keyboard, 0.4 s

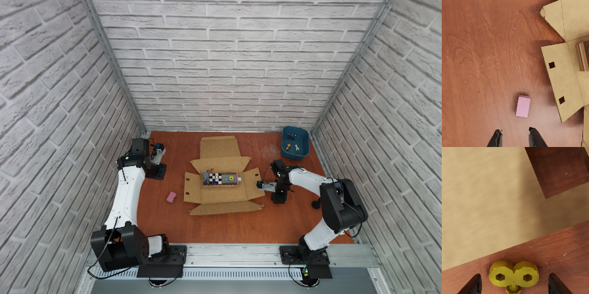R 296 879 382, 1 100 1, 33 -1 94, 60. L -263 699 418, 7 91 41, 98 1 -18, 22. Camera 901, 1 78 63, 100 -1 0

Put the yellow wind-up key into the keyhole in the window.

L> x1
